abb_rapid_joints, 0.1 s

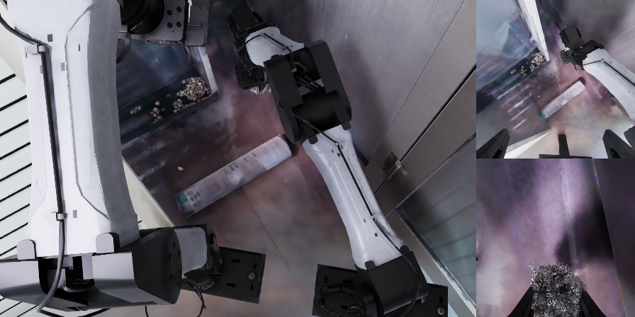R joints 32 165 128 -38 3 9, 487 146 54, 25 9 -96, 38 -92 1, 41. L joints 14 77 97 -83 5 10, 276 204 502, 45 2 -89, 5 -100 0, 95. Camera -46 1 912, 34 17 -93, 18 -98 -11
T_ROB_R: MoveAbsJ [32.1,165.1,128.0,-37.9,3.2,9.1], vmax, fine, tool0;
T_ROB_R: g_MoveTo 41.3;
T_ROB_L: MoveAbsJ [14.1,76.9,96.9,-83.4,5.4,10.3], vmax, fine, tool0;
T_ROB_L: g_MoveTo 94.6;

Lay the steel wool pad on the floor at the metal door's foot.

T_ROB_R: MoveAbsJ [32.3,170.9,132.1,-40.5,2.2,7.3], vmax, fine, tool0;
T_ROB_R: g_MoveTo 36.5;
